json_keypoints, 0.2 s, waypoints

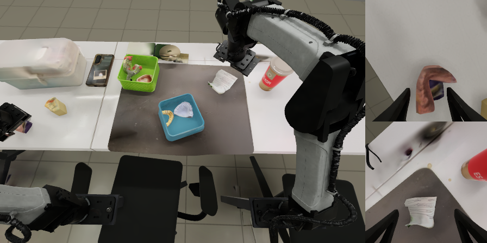R 491 -185 90, 29 -27 -92, -64 -77 2, 94. L 259 593 27, 18 34 -92, 87 -50 -1, 60. Camera 59 8 546, 40 0 -92, 2 -100 1
{"right": {"points": [456.7, -153.1, 200.4, 527.9, -141.7, 89.0, 454.8, -228.6, 91.3]}, "left": {"points": [237.0, 551.8, 137.7, 293.6, 572.7, 26.6, 224.2, 612.5, 27.5]}}

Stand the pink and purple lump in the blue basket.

{"right": {"points": [456.7, -153.1, 200.3, 528.0, -141.6, 88.7, 454.6, -228.8, 91.1]}, "left": {"points": [235.1, 548.1, 130.6, 287.9, 571.7, 19.8, 227.8, 607.5, 20.9]}}
